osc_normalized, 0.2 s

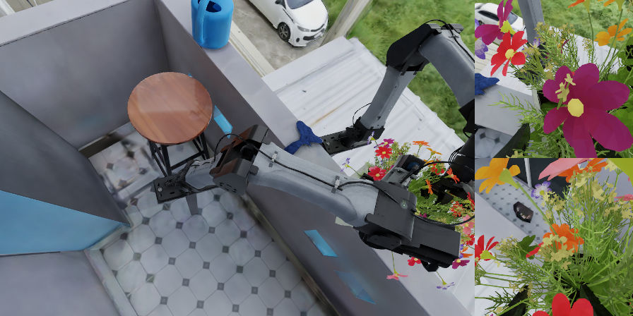R -299 -198 296, -63 48 -62, 53 84 12, 51. L -196 -99 291, 39 -71 -58, -79 -58 19, 53. Camera -194 317 777, 28 -23 -93, -31 -94 14

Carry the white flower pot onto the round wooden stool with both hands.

[-0.006, 0.006, -0.042, 0.000, 0.000, -0.013, -0.10, 0.017, 0.004, -0.045, 0.000, 0.001, 0.031, -0.12]
